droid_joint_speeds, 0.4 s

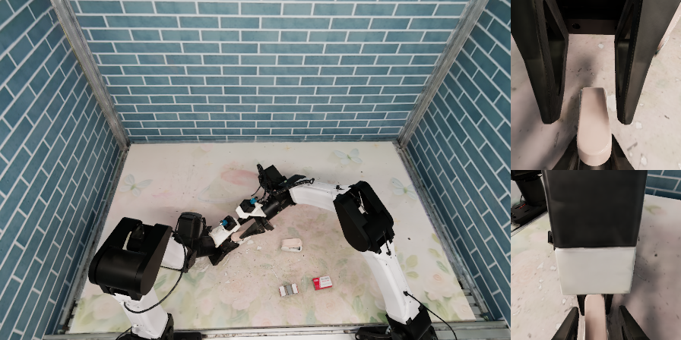R joints 36 136 99 -35 -63 -71, 303 104 59, -42 80 -43, 88 47 1, 37. L joints -13 99 23 30 38 32, 288 127 14, 39 -73 -56, -88 -48 1, 26. Camera -142 87 880, 64 -3 -77, -3 -100 2

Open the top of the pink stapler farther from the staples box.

[0.03, 0.02, -0.02, 0.09, 0.01, 0.06, 0.61, 0.00, 0.00, 0.00, 0.00, 0.00, 0.00, 0.78]
